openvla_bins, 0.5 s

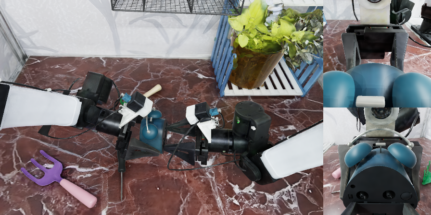R 22 75 551, -99 -3 17, 14 -73 67, 57. L -12 70 554, 95 29 12, -14 73 -67, 88. Camera 570, 2 -64 -77

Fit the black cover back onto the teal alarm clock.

128 128 128 128 128 128 152 128 128 129 130 127 128 193
